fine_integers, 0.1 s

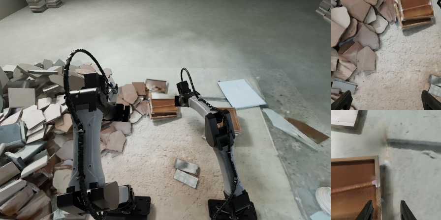R 582 -12 76, 60 13 -79, 9 -99 -10, 38. L 276 268 318, 46 -3 -89, -1 -100 3, 93. Camera -101 43 824, 64 4 -77, 4 -100 -2
58230,-1236,7641,-28609,-831,-9629,3816,27628,26825,31805,30193,2,7357,9320

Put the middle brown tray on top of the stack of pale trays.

59424,384,7414,-27792,-1524,-9965,3888,27631,26823,31813,30191,2,7362,9320
